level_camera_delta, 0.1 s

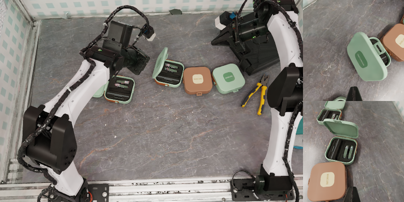R 207 720 504, -82 57 3, 3 -1 100, 0. L -40 727 448, 45 77 46, 73 -2 -68, 0. Camera 880, -2 93 37, 100 2 0

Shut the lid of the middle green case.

R500498500501500500500 L522519521498505504500
